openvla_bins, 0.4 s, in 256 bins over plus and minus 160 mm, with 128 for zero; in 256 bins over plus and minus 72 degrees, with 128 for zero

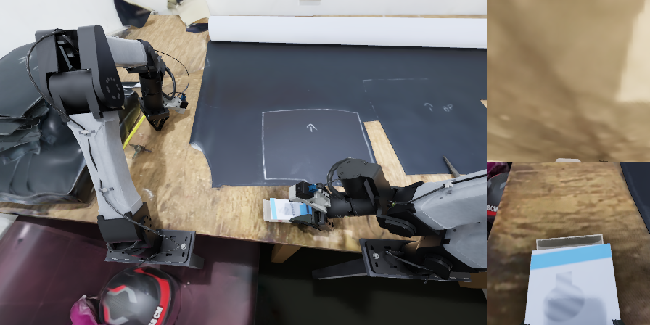R 129 126 519, -78 25 57, 12 -84 53, 47. L -311 -131 707, -22 63 75, 58 70 -41, 29. Camera 532, -5 -53 -85

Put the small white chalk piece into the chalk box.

128 128 128 128 128 128 116 126 130 133 127 126 129 77
